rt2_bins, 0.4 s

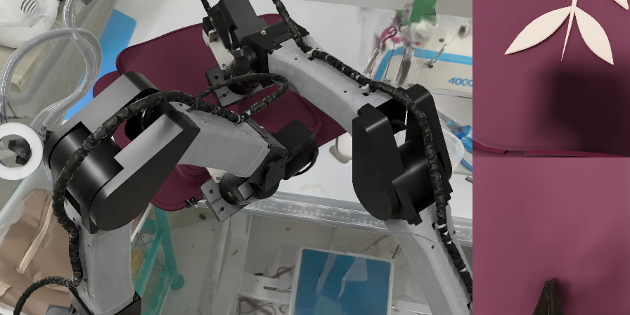R 446 158 77, 41 32 -85, 63 -78 1, 0. L 272 140 14, 34 38 -86, 74 -67 0, 25. Camera -211 28 821, 57 10 -82, 17 -99 0

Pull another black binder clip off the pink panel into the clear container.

0 128 128 128 129 127 129 255 124 125 128 128 129 127 203
